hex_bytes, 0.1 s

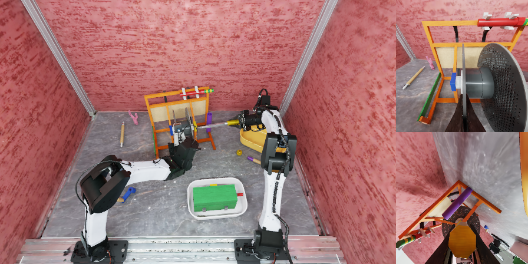R 174 764 686, -78 54 32, 16 66 -74, 25. L -89 715 563, -22 21 95, 97 0 22, 3. Camera 883, 0 77 63, 100 0 0

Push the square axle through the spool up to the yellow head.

8098057FF7F680C804E2A7F87F27FF800800800FFF
